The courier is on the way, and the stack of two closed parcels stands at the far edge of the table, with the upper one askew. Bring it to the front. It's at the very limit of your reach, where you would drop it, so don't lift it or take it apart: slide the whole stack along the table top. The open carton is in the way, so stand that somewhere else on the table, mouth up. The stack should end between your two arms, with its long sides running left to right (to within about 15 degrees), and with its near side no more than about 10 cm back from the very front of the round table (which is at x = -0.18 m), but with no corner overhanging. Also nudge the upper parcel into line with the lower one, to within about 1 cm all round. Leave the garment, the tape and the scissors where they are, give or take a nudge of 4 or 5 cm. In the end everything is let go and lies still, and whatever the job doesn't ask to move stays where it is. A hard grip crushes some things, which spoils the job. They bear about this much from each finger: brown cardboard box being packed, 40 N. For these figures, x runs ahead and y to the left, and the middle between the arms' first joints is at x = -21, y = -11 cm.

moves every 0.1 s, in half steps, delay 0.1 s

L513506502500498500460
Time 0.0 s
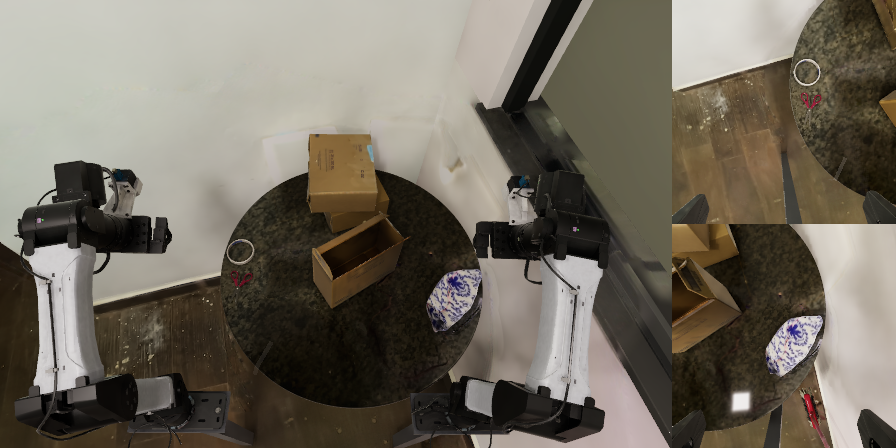C559 R583674348494587549600504505095 L408678351502590543600497502095

L526512502497496499460
L550522504495490497464
L567526505495484497485
L566526503497480497492
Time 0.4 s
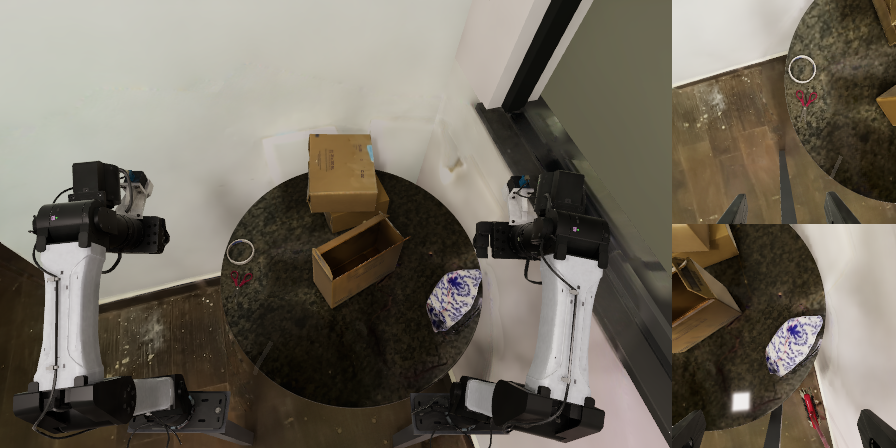C559 R583674348494587549600504505095 L413681352502591541600497502045

L563526504497474499500
L561524505497470499500
L566526507497470499500
L542520507497474499500
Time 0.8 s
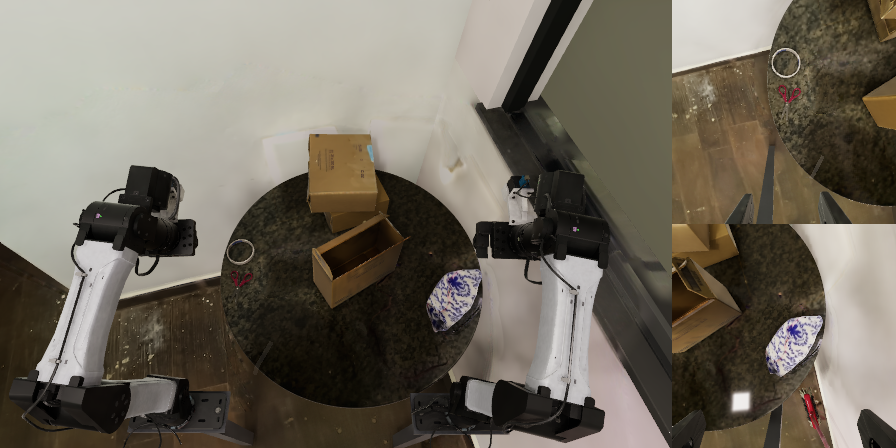C559 R583674348494587549600504505095 L427686352501592538600496507041

L541528509496472499500
L550530510496474499500
L565538510494474500500
L549530507496478499500
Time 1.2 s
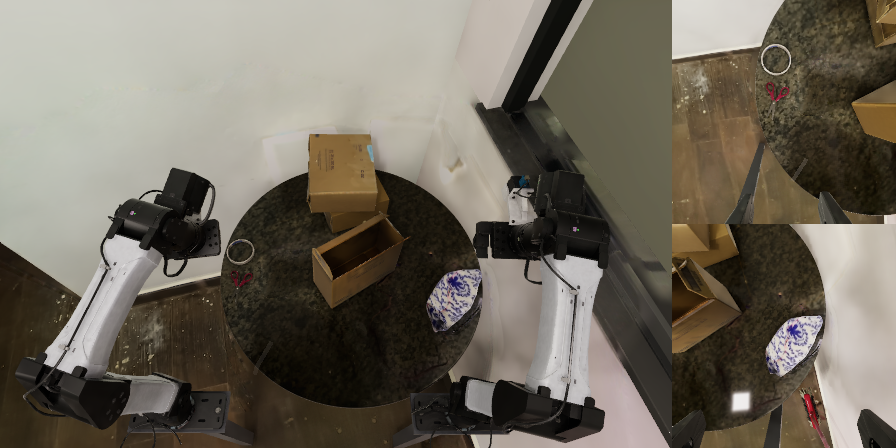C559 R583674348494587549600504505095 L437690353499593536599495515041

L545530508496476499500
L549530509496474501500
L565536510494474502500
L551526508494480502500
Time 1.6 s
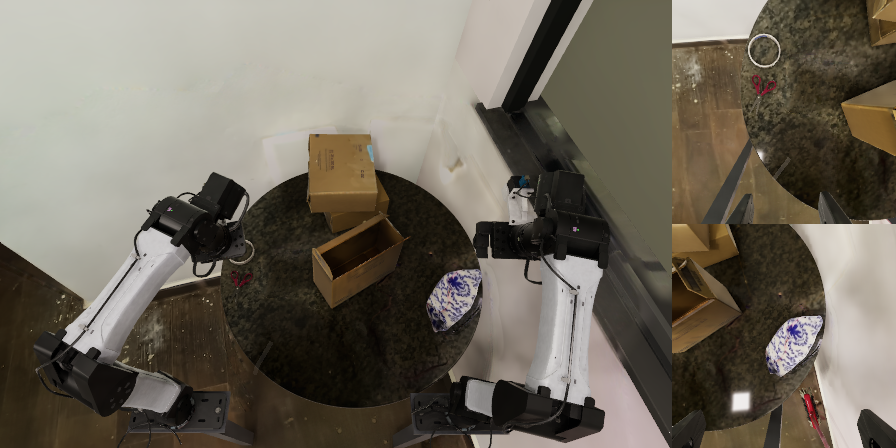C559 R583674348494587549600504505095 L447696353497595532597495522041

L548518511497478499500
L553512512499476498500
L568520513499474498500
L554518509498480501500
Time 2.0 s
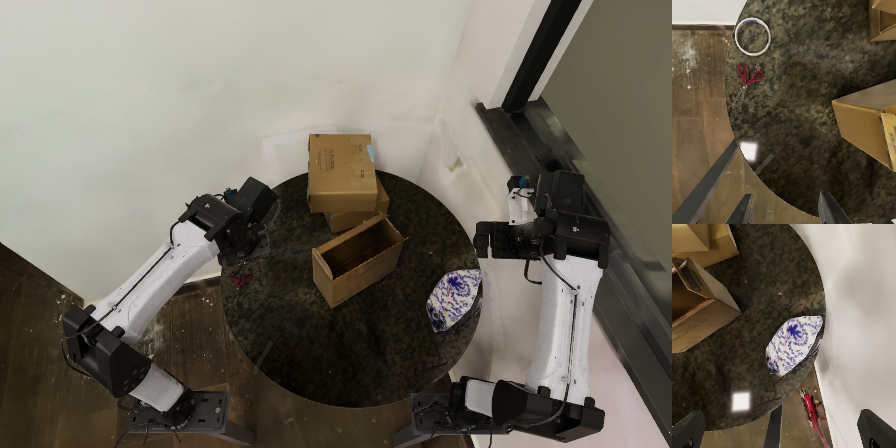C559 R583674348494587549600504505095 L457701354496596529595495530041

L551522508498480501500
L554518509498478501500
L567524511496476501500
L551520506496482501500
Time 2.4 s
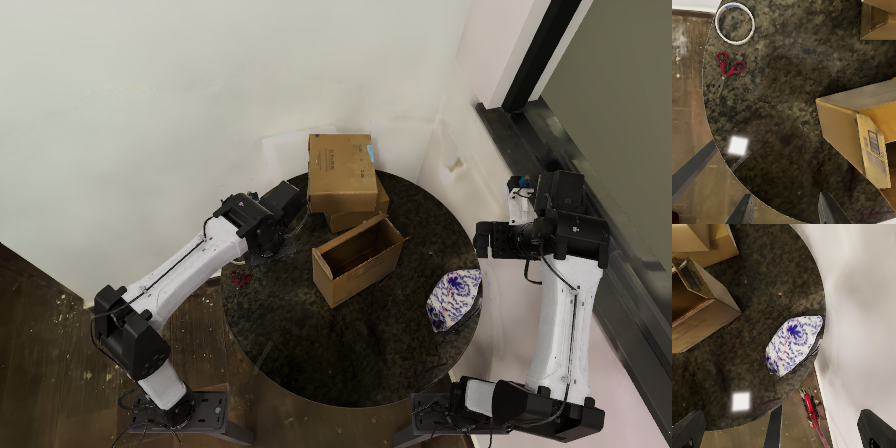C559 R583674348494587549600504505095 L468705356496596527593494537041

L547524503495480504500
L549522502494480502500
L565526505494478502500
L546526497493484504500
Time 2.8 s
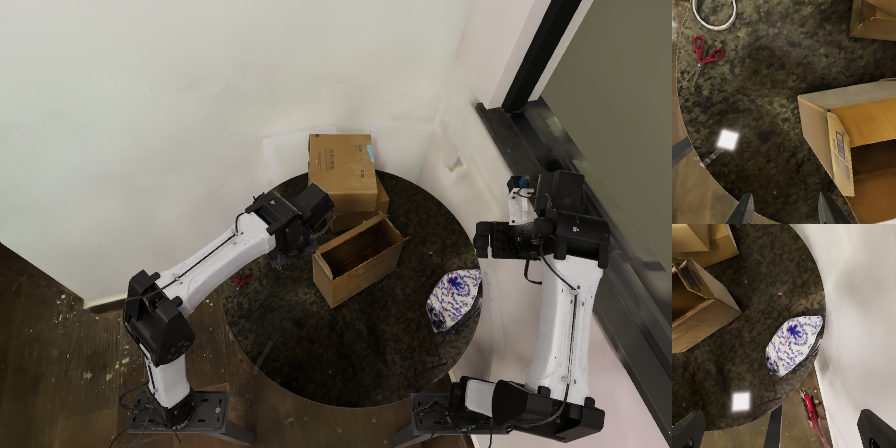C559 R583674348494587549600504505095 L479709358496597525589492544041

L538526493491484505500
L530520494491484505500
L534518495491484505500
L528522490489488506500
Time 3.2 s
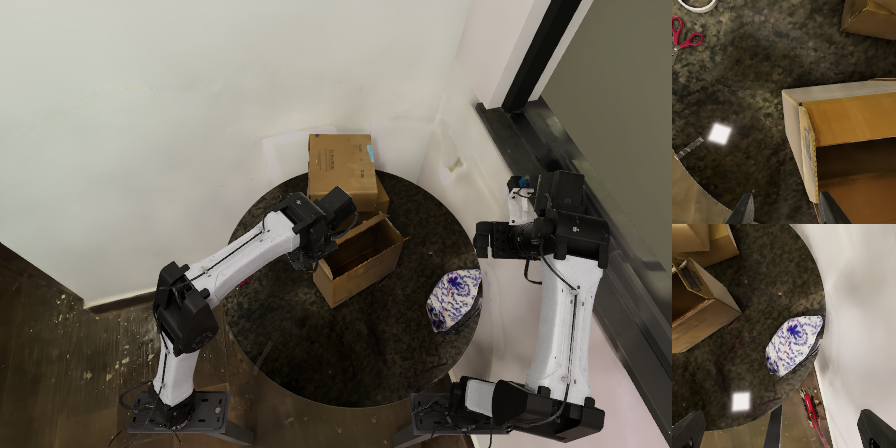C559 R583674348494587549600504505095 L488713359496597524586492550041

L520522485490490508500
L512518485490490508500
L504510486492492507500
L502510487492494507500
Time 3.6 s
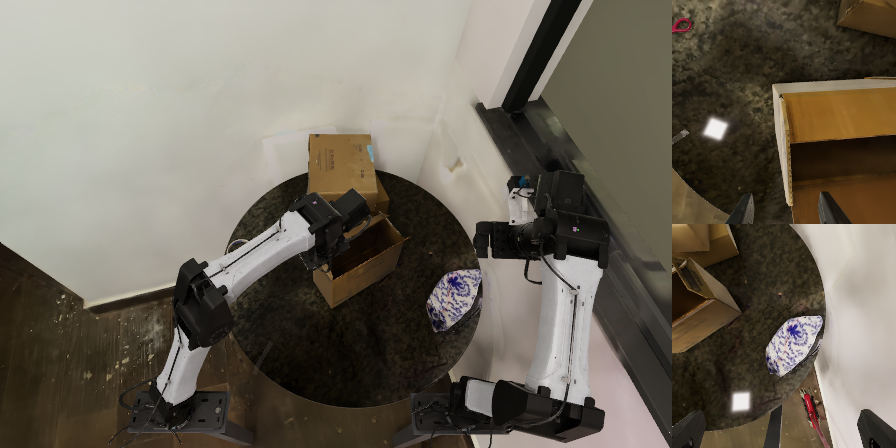C559 R583674348494587549600504505095 L494715359495597522584492554041

L501510485492494507500
L504512488490496508500
L506516487490496508500
L506516485490496508500
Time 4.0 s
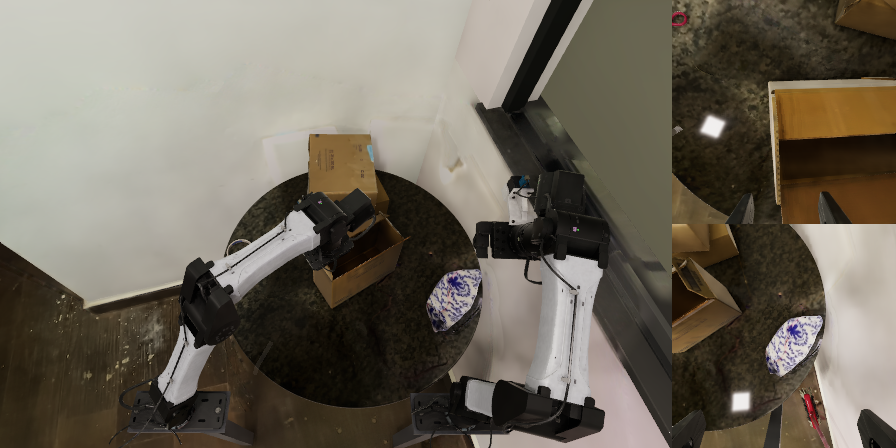C559 R583674348494587549600504505095 L496716360495598522583492555041

L496514482490496508500
L494510483492498507500
L490508484492498509500
L489506485492498509500
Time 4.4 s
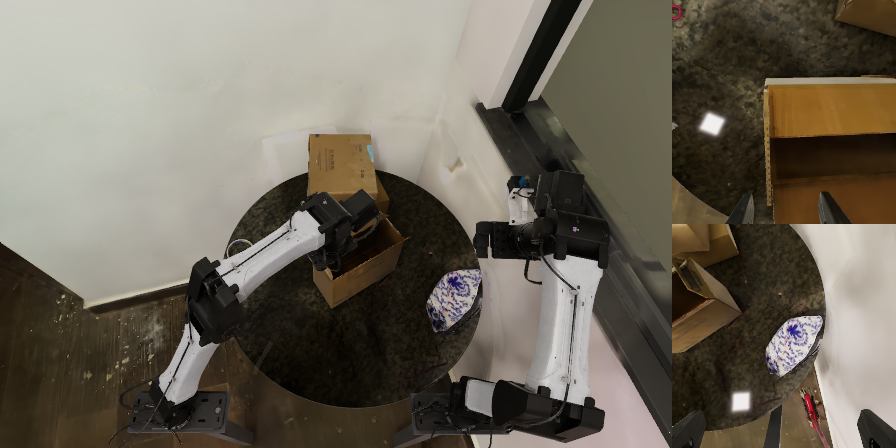C559 R583674348494587549600504505095 L498717360495598520582492556041

L489506485492500509500
L489508485492500509500
L492508488494500506500
L493506492496500506500
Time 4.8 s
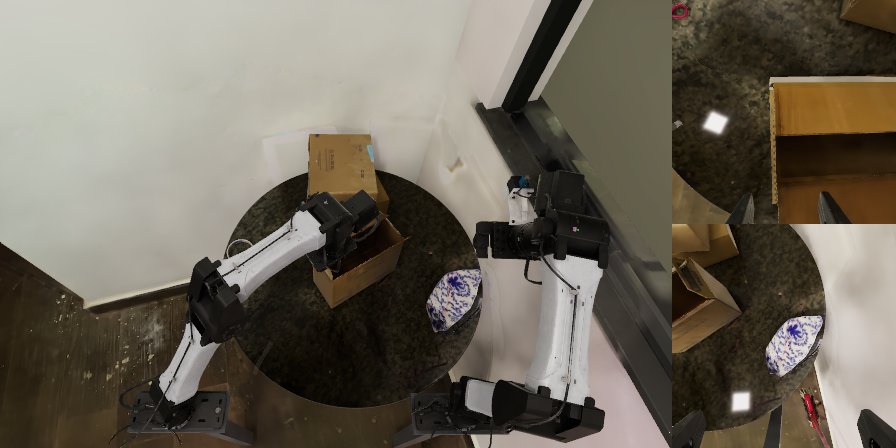C559 R583674348494587549600504505095 L497717359493598519582495557041

L496502495
hold
hold
hold
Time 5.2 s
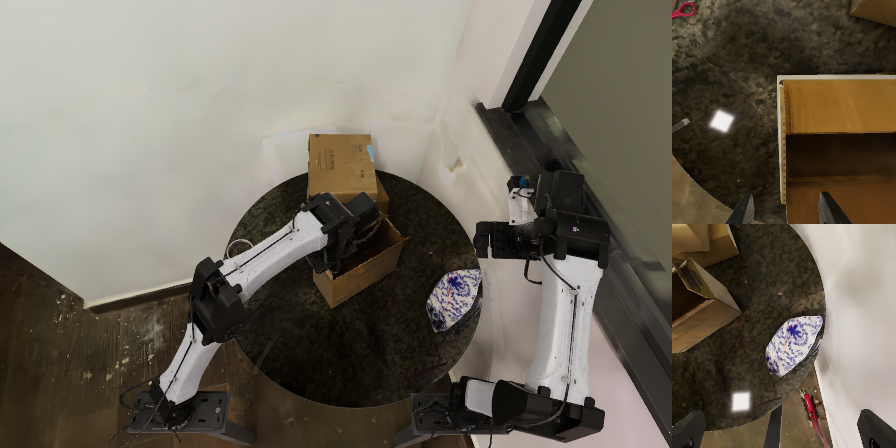C559 R583674348494587549600504505095 L496718358491598517582498557041

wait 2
L499508504
L499516504
L497538510499500503500
L494558513497500505500
L492566515
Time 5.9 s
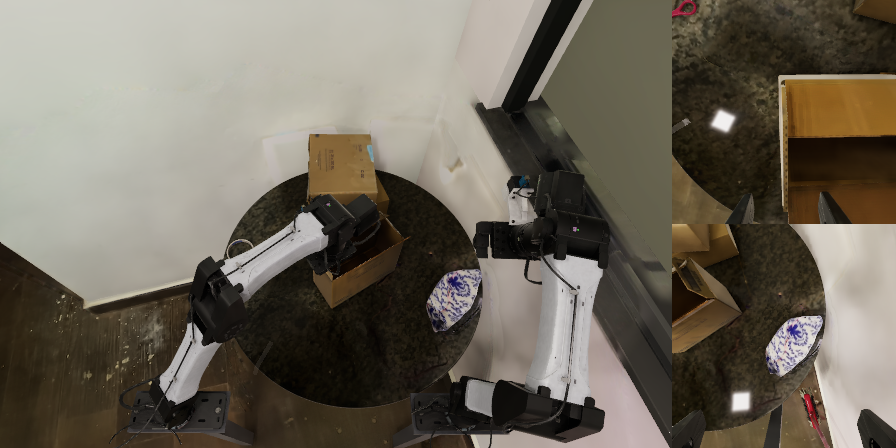C559 R583674348494587549600504505095 L496720357490598516582499557041

L494568515499502504500
L495558516
L497544522
L494536521502502499500
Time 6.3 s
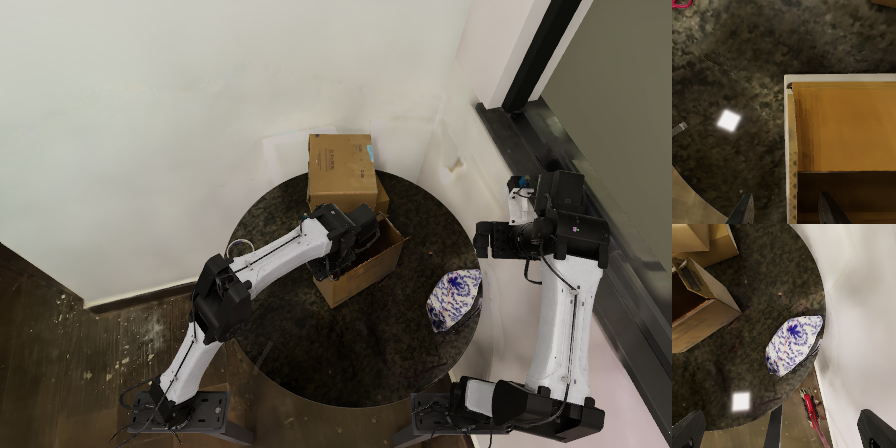C559 R583674348494587549600504505095 L495729357488598514583502556041

L494532519
L491532518
L492534513
L491526511
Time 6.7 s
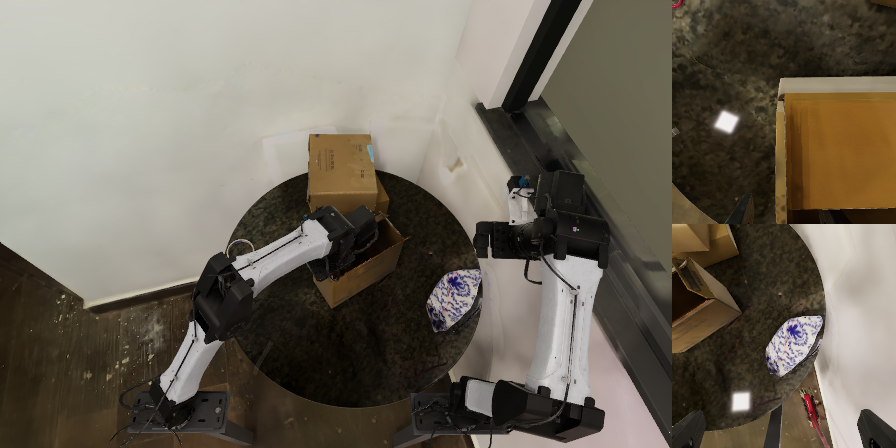C559 R583674348494587549600504505095 L496732359489598515583501556041

L491526511
L489526512
L489526510
L489522510
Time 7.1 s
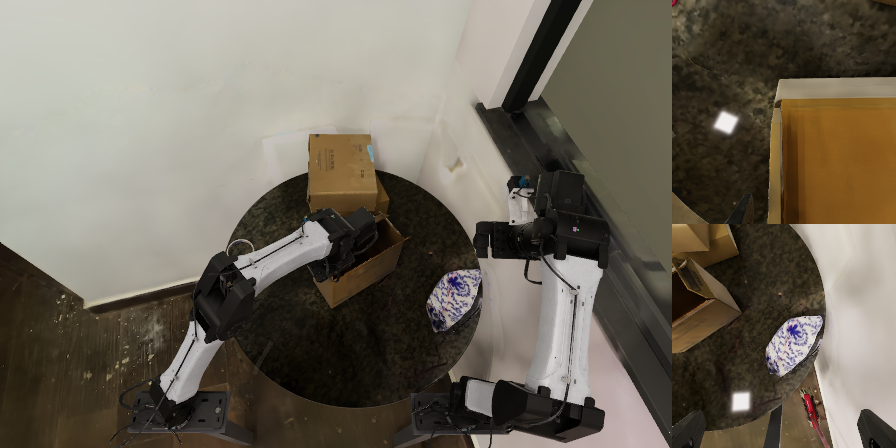C559 R583674348494587549600504505095 L496734359489598515583501556041

L491516510
L491514510
L490514508
L490514508
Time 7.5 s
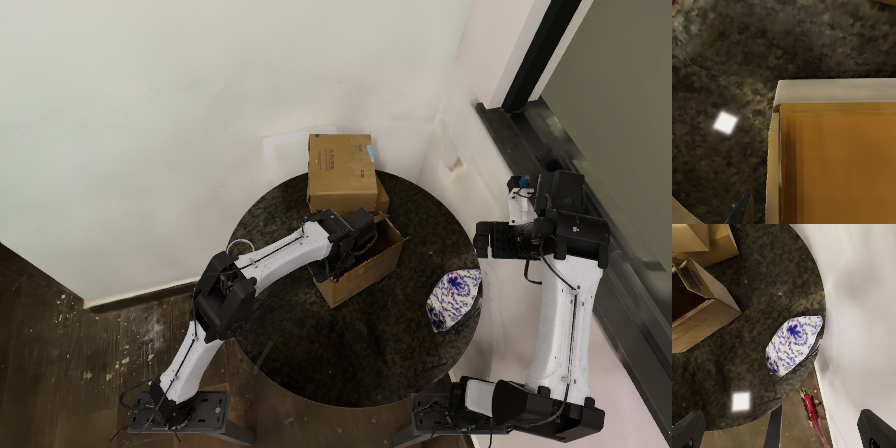C559 R583674348494587549600504505095 L496735359489598515583501556041

L489510506
L495506504
hold
hold
